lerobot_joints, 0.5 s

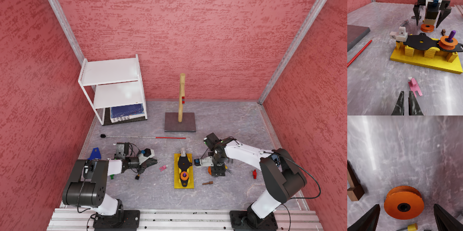R joints 31 97 54 -46 0 -60, 237 -162 26, 2 1 -100, 100 2 2, 80. L joints -2 88 24 7 61 54, 253 152 65, 24 -88 -41, -97 -26 -1, 7. Camera -116 57 901, 63 0 -77, 1 -100 1
{"right_j1.pos": 31.1, "right_j2.pos": 96.6, "right_j3.pos": 54.1, "right_j4.pos": -46.3, "right_j5.pos": -0.4, "right_j6.pos": -60.5, "right_grip.pos": 87, "left_j1.pos": -1.5, "left_j2.pos": 88.0, "left_j3.pos": 24.0, "left_j4.pos": 6.8, "left_j5.pos": 61.0, "left_j6.pos": 54.3, "left_grip.pos": 7}

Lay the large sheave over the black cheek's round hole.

{"right_j1.pos": 31.2, "right_j2.pos": 97.8, "right_j3.pos": 53.1, "right_j4.pos": -45.2, "right_j5.pos": -0.7, "right_j6.pos": -60.5, "right_grip.pos": 89, "left_j1.pos": -1.5, "left_j2.pos": 88.0, "left_j3.pos": 24.0, "left_j4.pos": 6.8, "left_j5.pos": 61.0, "left_j6.pos": 54.3, "left_grip.pos": 8}
